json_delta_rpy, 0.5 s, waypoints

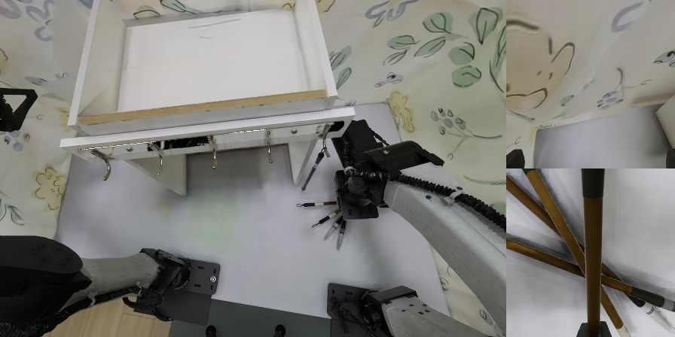R 219 -151 59, 1 -8 -100, -98 -19 1, 6. L 276 504 307, 83 1 -55, 1 -100 0, 94. Camera 89 12 614, 31 12 -94, 15 -99 -7

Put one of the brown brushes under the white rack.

{"right": {"position": {"x": -3.9, "y": 4.2, "z": 12.8}, "rotation": {"roll": 0.2, "pitch": 0.6, "yaw": -0.8}, "grip": 0.00}, "left": {"position": {"x": 0.0, "y": -0.1, "z": 0.1}}}
